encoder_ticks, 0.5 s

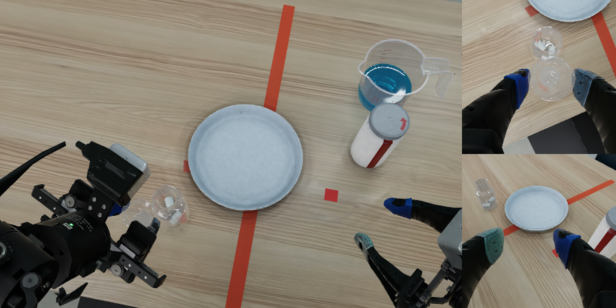R joints -4 72 -55 92 33 13 38, 205 -144 160, 55 78 -31, 82 -58 0, 45. L joints 27 -47 24 123 -29 14 39, 182 124 124, 50 -27 -82, -45 -89 2, 37. Camera 57 -6 656, 38 6 -92, 15 -99 0
2001,2863,1421,3099,2422,2195,2485,45,2353,1513,2326,3450,1718,2211,2497,37

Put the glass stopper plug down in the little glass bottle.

2001,2863,1421,3099,2422,2195,2485,46,2308,1536,2351,3435,1741,2218,2530,24
